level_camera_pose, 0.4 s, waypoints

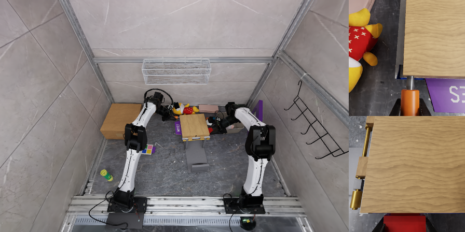R 236 773 527, -68 74 -4, -8 -3 100, 40. L -4 771 634, 71 70 6, 10 -1 -100, 18. Camera 892, 0 76 65, 100 0 0
R559693382432574496492497600040 L499693409571570506510499400018

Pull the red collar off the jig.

R555694383433574494489498599000 L494692407569572509513499401000
